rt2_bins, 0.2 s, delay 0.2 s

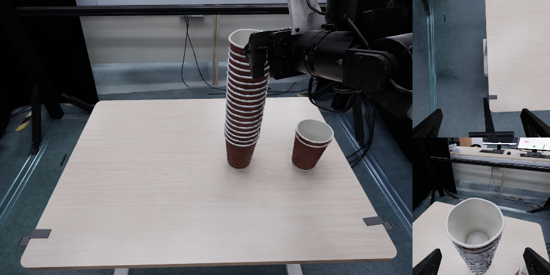R 356 -192 359, 90 30 -33, 31 -95 -1, 94. L 275 353 317, 45 0 -89, -2 -100 -1, 95. Camera -84 -76 557, 73 1 -68, 0 -100 -1

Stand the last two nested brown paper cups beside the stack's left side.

0 128 128 128 128 127 129 0 128 128 128 128 128 128 0
